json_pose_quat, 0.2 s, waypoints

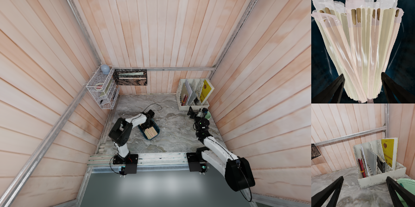R 334 -295 251, 99 -11 5, -10 -97 -22, 91. L 262 128 25, 3 -5 -100, 50 -86 6, 75. Camera -108 67 886, 62 -2 -78, -3 -100 1
{"right": {"position": [0.334, -0.295, 0.251], "rotation": [0.040, -0.681, 0.115, -0.722], "gripper": 0.091}, "left": {"position": [0.262, 0.128, 0.025], "rotation": [0.030, 0.965, 0.262, 0.009], "gripper": 0.075}}

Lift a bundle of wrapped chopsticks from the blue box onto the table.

{"left": {"position": [0.258, 0.132, 0.011], "rotation": [0.016, 0.966, 0.258, 0.003], "gripper": 0.059}}
